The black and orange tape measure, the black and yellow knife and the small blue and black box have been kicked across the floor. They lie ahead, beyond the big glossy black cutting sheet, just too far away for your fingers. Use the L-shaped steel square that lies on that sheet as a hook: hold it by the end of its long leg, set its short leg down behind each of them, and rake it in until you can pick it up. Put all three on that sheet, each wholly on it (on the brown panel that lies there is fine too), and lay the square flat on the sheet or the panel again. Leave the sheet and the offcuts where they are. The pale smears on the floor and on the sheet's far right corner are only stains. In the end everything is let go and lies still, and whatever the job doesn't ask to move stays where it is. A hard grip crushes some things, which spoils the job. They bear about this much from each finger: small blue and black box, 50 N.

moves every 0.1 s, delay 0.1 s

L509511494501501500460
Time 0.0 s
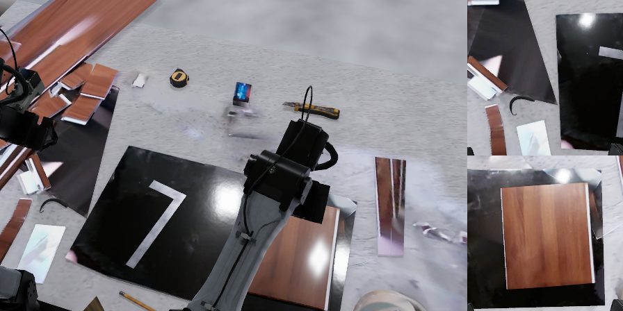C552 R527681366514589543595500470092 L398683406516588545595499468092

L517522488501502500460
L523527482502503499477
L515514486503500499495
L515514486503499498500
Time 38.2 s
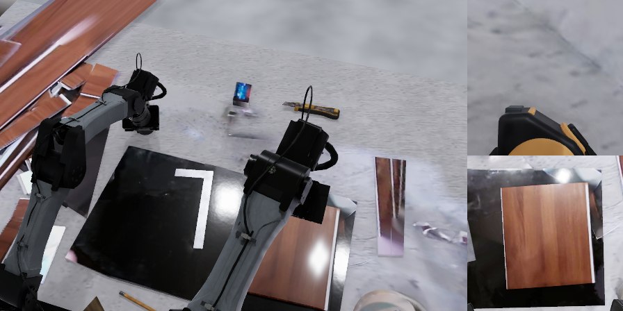C552 R527681365514589543595500470092 L436756478497587549600501505051

L500503498499500500460
L501482499
L501461500500500500490
L502442501
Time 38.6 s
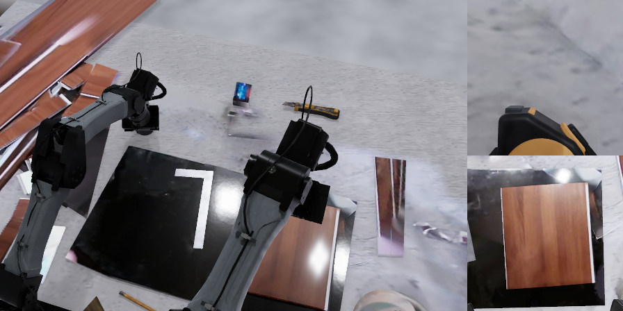C552 R527681365514589543595500470092 L435755475495590543600503504051

L505428506507500498490
L507436495509500497490
L507450481509500497490
L504460466506499498490
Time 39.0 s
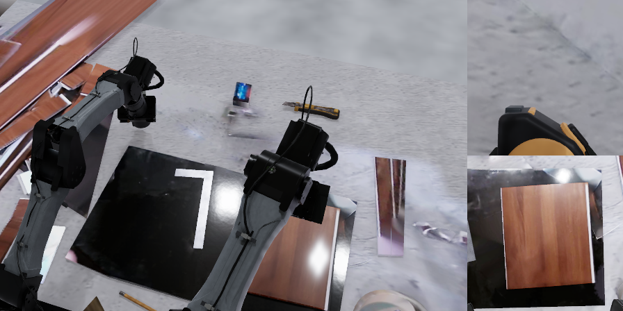C552 R527681365514589543595500470092 L435745473495590543600503504051

L508458460507499498490
L511456461509499497490
L508459460509498498490
L504463474509497498490
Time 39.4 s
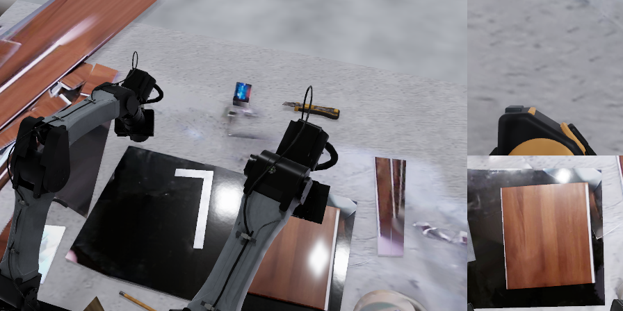C552 R527681365514589543595500470092 L436743457497591542600503502051

L503469475509497498490
L502474472509497498490
L503477463508497499490
L505485471508497498490
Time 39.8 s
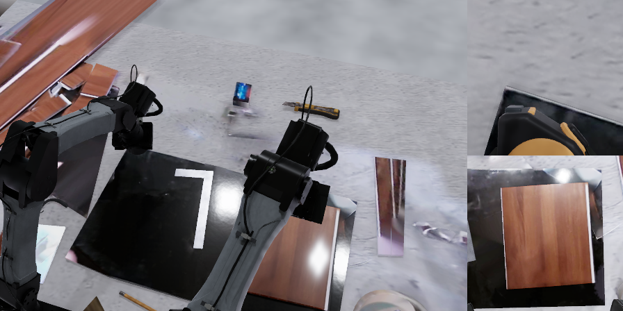C552 R527681365514589543595500470092 L436745446496591542600503502051

L504491481509496498490
L501495489508496498490
L499495493507496499490
L502490499507497498490
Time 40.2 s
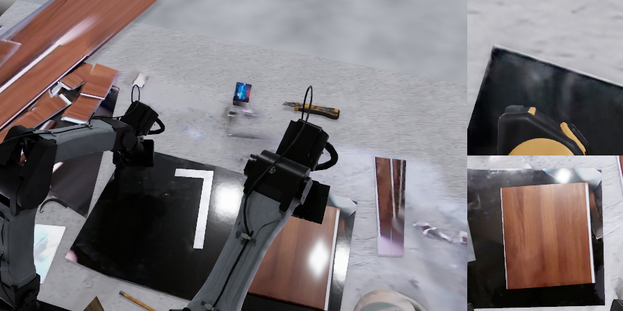C552 R527681365514589543595500470092 L437752439496590543600503502051

L504487502508497498490
L504486502508498498490
L503485502507498499490
L503485502506498499490
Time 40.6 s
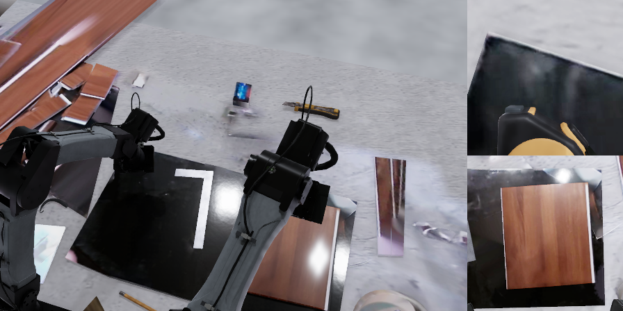C552 R527681365514589543595500470092 L437754439497589544600502503051

L503488502506498499490
L503491502506498499490
L502494502505498498490
L502496502504498498490
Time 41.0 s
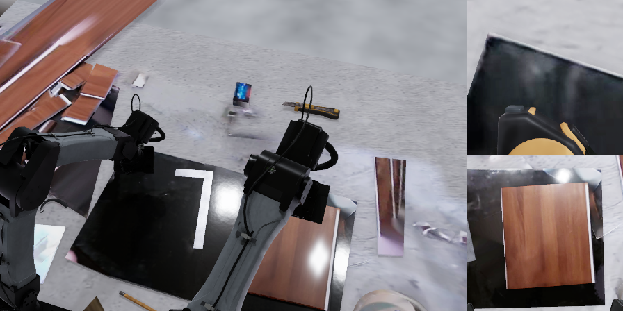C552 R527681365514589543595500470092 L437754439496589546600502503051

L502495502503498499490
L503495502503498499490
L503495503503498499490
L503495503503498499490
L503495503503498499490
L502495503503498499490
L503495502503498499490
L503495502503498499490
R490511503502499500460 L502496502502499499532
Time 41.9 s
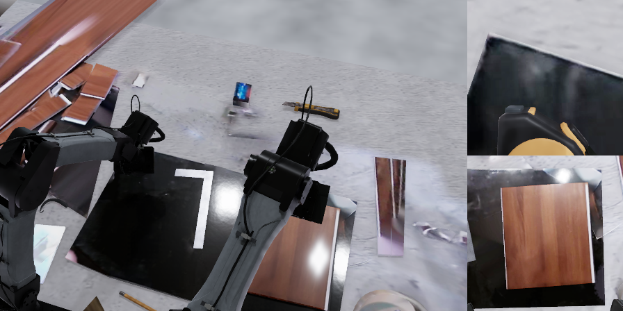C552 R527681365514589543595500470092 L437754439497588547600502503051

R481522506504497499460 L501498501501499500532
R473531505504497500477 L500498500500500500525
R471532504504498500495 L500497499
R472533504504499500500 L501494499
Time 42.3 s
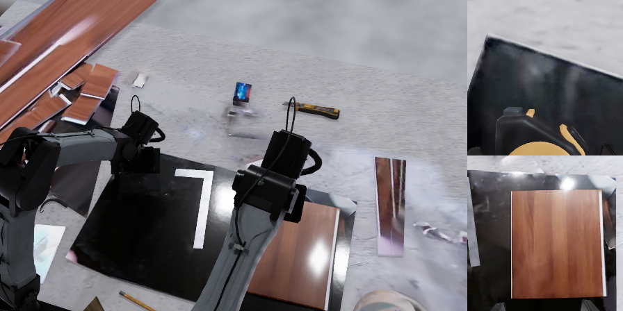C552 R520689369512586550597500476049 L437754439497588547600502503081

R473533504504500500500 L502493499
R474534503504501500500 L502480498
R475534503504501499500 L502468497
R476534503504501499500 L504455500503500498500
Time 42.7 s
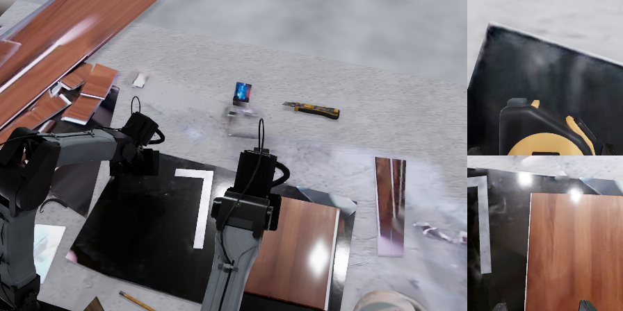C552 R510700372510582556598501482049 L435755435494591541600506503081

R476534503504502499500 L499444503507500496500
R477534503504502499500 L493439504509501495500
R478534503504502499500 L487440501509501495500
R478534504504502499500 L475453497507502496500
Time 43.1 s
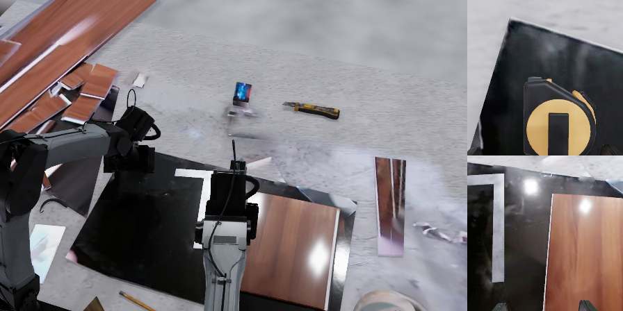C552 R500711374508578562599501486049 L433744434495590543600504502081

R478535504504502499500 L466465492505502498500
R479534503504502499500 L462475487503503499500
R479535503504502498500 L462476487503504499500
R479536503504501498500 L463475487503505499500
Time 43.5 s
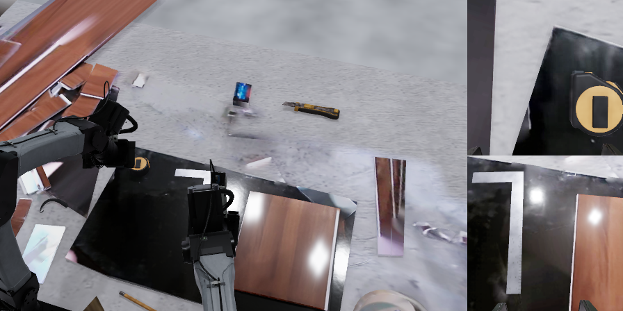C552 R491721377505573568599502490049 L420738431496590543600503503081

R480538502503501497500 L464474487504505499500
R484540498502502497500 L464475486504505499500
R487540495501503498500 L464477485503505499500
R491537492501503498500 L466479486503505499500
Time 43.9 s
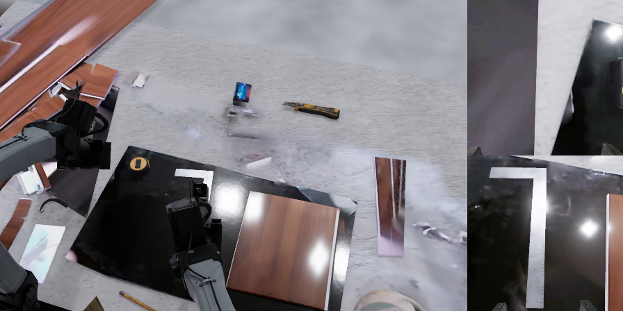C552 R482732379504569572600501494049 L407734427498590544600502501081

R496527493500504498500 L478482490503505499500
R500522491499504498500 L483483491503506500500
R502519491500504498500 L486485491503505500500
R502519490500503499500 L484485491503504500500
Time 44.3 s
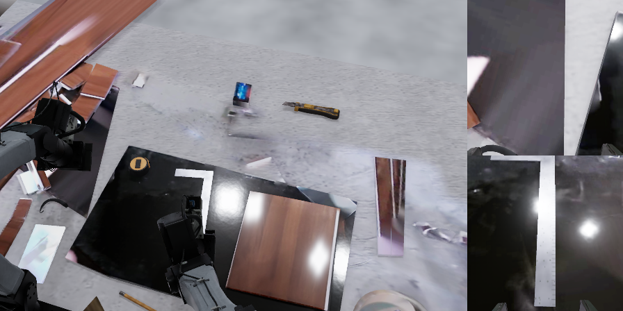C552 R480739377504569573600501493049 L399732424499590544600502499081

R503518490499503499500 L486485492503503499500
R503515492499503499500 L489485493503503499500
R502513493499503499500 L492486494503503499500
R502511493 L493487495503503500500
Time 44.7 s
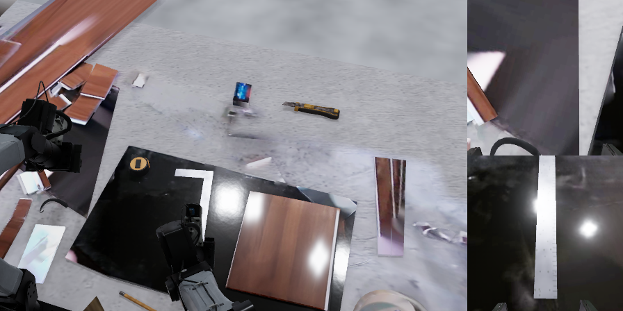C552 R480743375505569572600501493049 L394730423500590544600502497081

R502511493 L493488495503502500500
R502511494 L493488494503502500500
R502511494 L493487494503502499500
R503509494 L496487496503502499500
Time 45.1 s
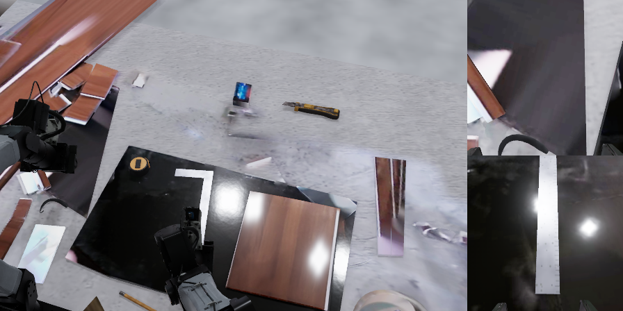C552 R479745374505569572600501492049 L391730422500590544600502496081

R503506495 L499488497503501499500
R503505496 L501489498504501500500
R503504497 L501489498504501500500
R503504497 L500489498504501500500
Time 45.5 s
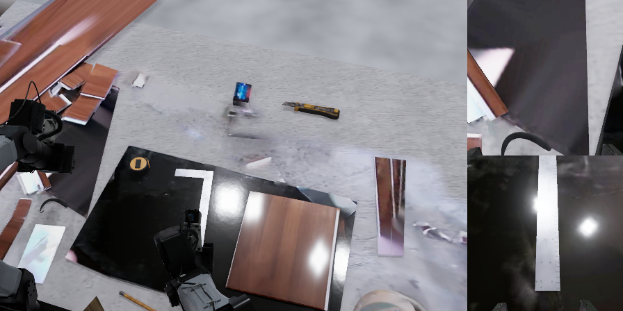C552 R479746374505569572600501492049 L391730421501590544600501496081

R503504497 L501488498504501500500
R503504497 L501488499504501500500
R503504497 L501488499504500499500
R503504497 L501488499504500499500
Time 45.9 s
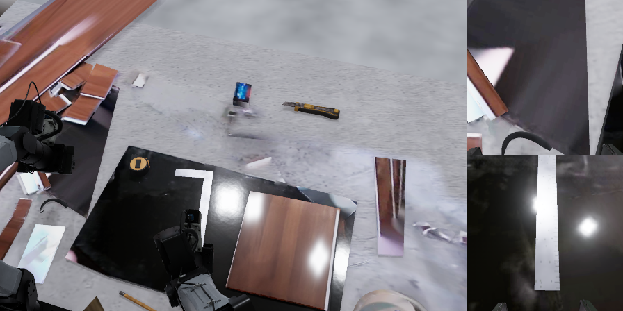C552 R479746373506569572600500492049 L391730421501590544600501495081

R502502498 L501488499504500500500
L500488499504500500500
L500488499504500500500
L500488499504500500500
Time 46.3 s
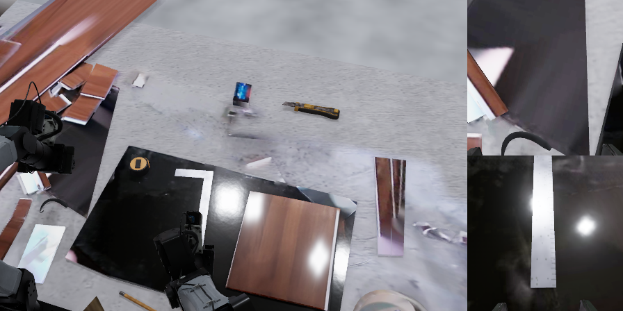C552 R480747373507569572600500490049 L391730421501590544600501495081

L500488499504500500500
L501488499504500500500
L500491499503500500500
L500495499
L500498499
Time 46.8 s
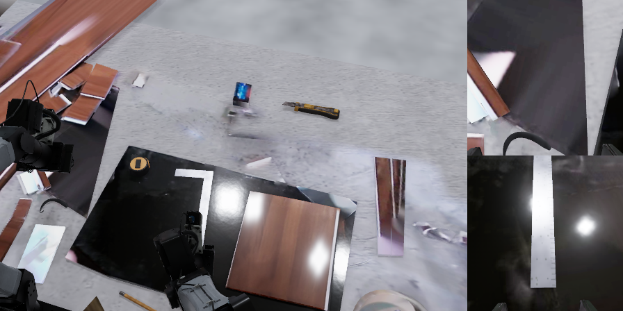C552 R480747373507569572600500490049 L391727421501589546600501495081

L500498499
L500498499
L500498499
L500498499
L500498499
L500498499
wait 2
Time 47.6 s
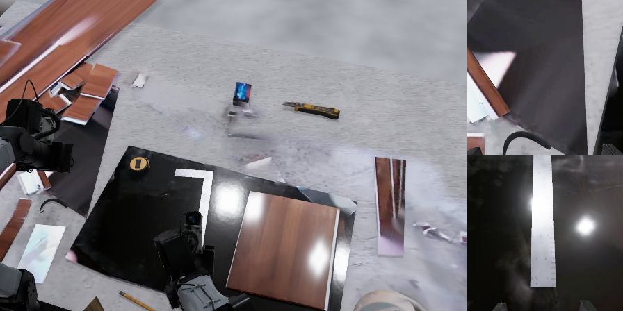C552 R480747373507569572600499490049 L391727421501588547600501495081

hold
R501503508502500500500
R501507516503500499500
R503511519502499498500
R505513516500499497500
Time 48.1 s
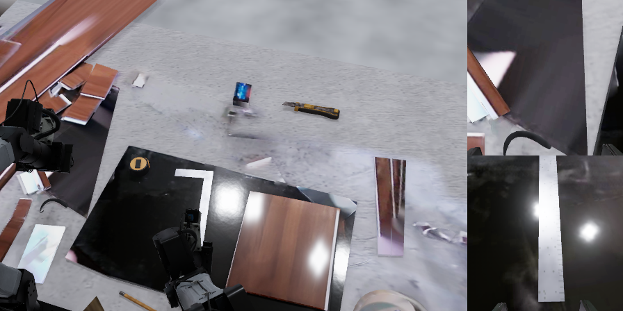C552 R479748377507566575599501490049 L391727421501589547600501495081

R505509513
R502509509500498498500
R500508508
R501509506
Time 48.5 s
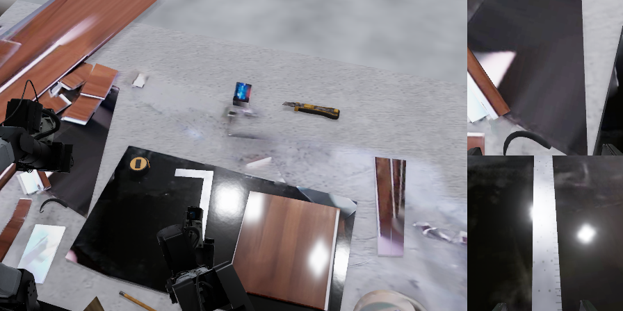C552 R479751381508564576599500490049 L391727421501589547600501495081

R502509502498498499500
R502509501
R501509501
R502511501
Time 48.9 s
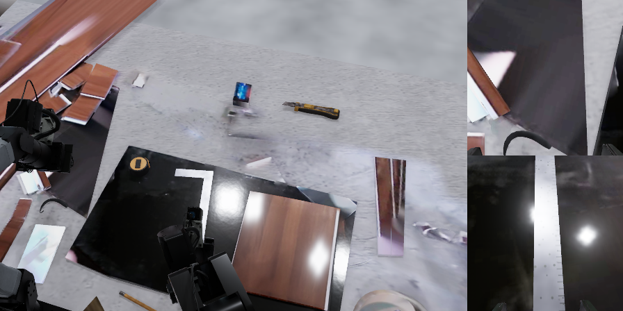C552 R480753381508564576599500490049 L391727421501589547600501495081

R502510500
R501507500
R501504501
R501504500
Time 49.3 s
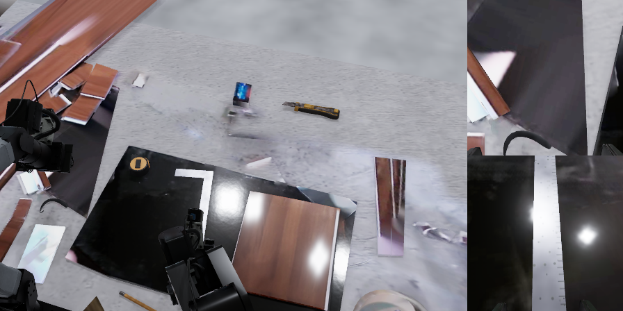C552 R480754381508564576599500490049 L391727421501589547600501495081

R501504500
R501504500
R501504500
R501504500
R501504500
R501504500
R501505500499499499460
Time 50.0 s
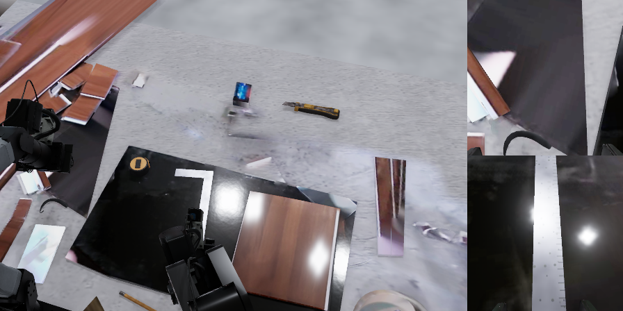C552 R480754382507564576600500490049 L391727421501589547600501495081

R501505500498499499460
R502505499498499499473
R502505498498499499479
R502505498498499499479
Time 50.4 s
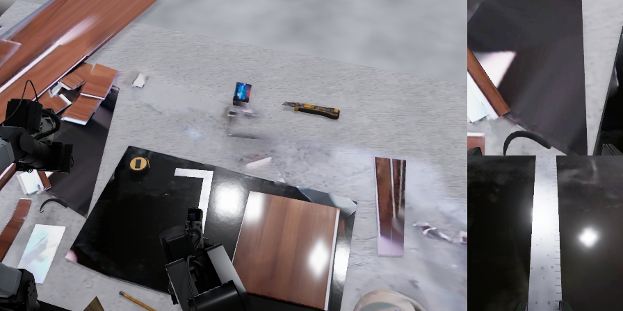C552 R479754382507564577600501491022 L391727421501589547600501495081

R502505498498499499479
R502505498
R502505498
R502505498
R502505497
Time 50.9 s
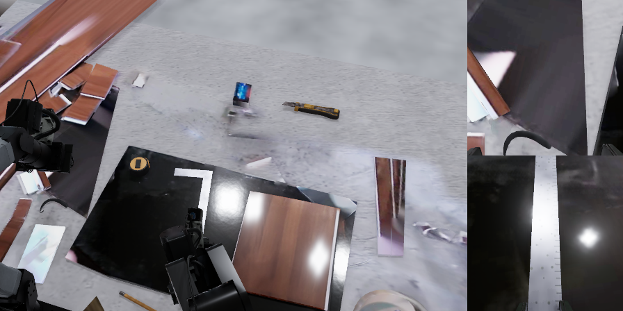C552 R479754382506564577600500492022 L391727421501589547600501495081

R502505497
R502505497
R502505497
R502505497
R503490508502500499490
R504475519506500498490
R506457532507500498490
R506439544509500499490
R508441553511500501490
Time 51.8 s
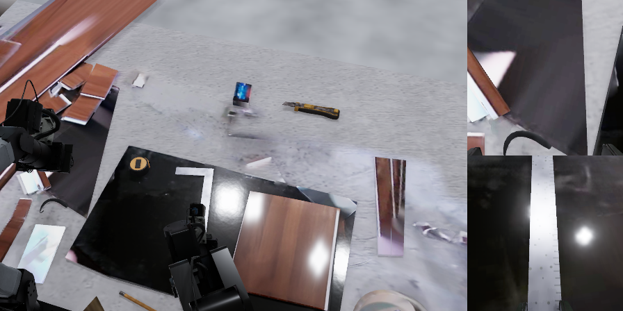C552 R483751386509566574600496491023 L391727421501589547600501495081

R508450557513500502490
R510465554510499502490
R506477539506499501490
R506477540507498501490
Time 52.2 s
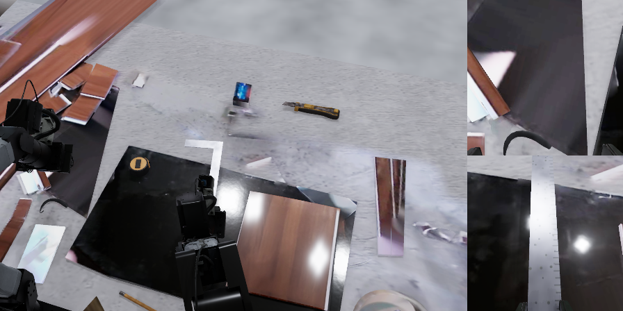C552 R488743400511562578599498488023 L391727421501589547600501495081

R507475546508499501490
R512475553508499501490
R508475543508499501490
R508474543509499501490
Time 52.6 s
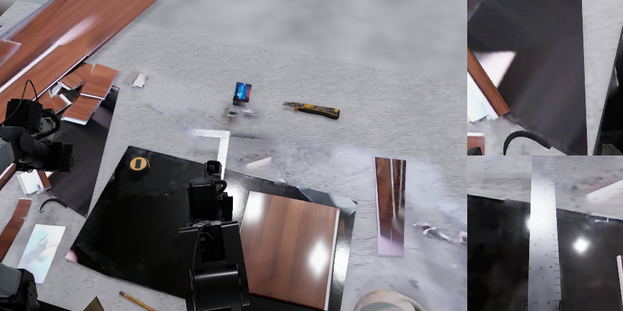C552 R493743410511562578599498488023 L391727421501589547600501495081

R509475546509499501490
R513474553509500501490
R510474543508500501490
R510474542508499501490
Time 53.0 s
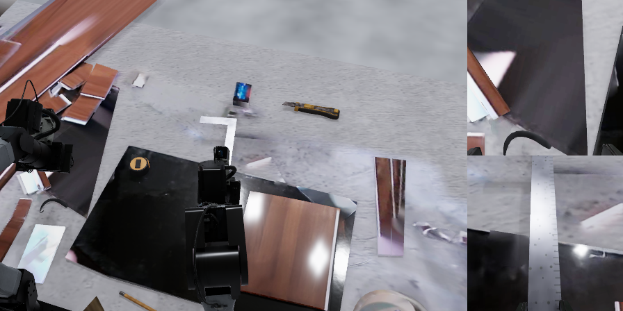C552 R497742422512560579599498486023 L391727421501589547600501495081

R511476545508499501490
R515477551508500500490
R511477540507500500490
R510476540507499500490
